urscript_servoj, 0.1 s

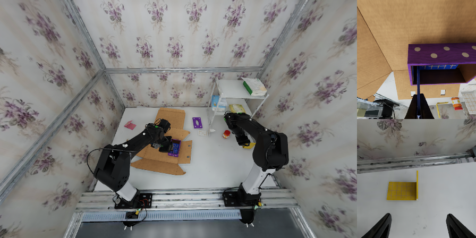R joints 2 109 83 -76 43 103, 315 -406 119, -12 -69 -71, -99 13 4, 75. L joints -27 97 69 -52 23 -107, 268 95 85, -4 -41 -91, 98 -20 5, 3. Camera -56 59 788, 64 -1 -77, -2 -100 1
servoj([0.0403, 1.9053, 1.4497, -1.3219, 0.7583, 1.7977]) # right
rq_move(49) # right
servoj([-0.4700, 1.6967, 1.2014, -0.9102, 0.3943, -1.8628]) # left
rq_move(247) # left

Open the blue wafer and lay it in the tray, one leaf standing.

rq_move(47) # right
servoj([-0.4732, 1.6968, 1.2014, -0.9247, 0.3882, -1.8753]) # left
rq_move(255) # left
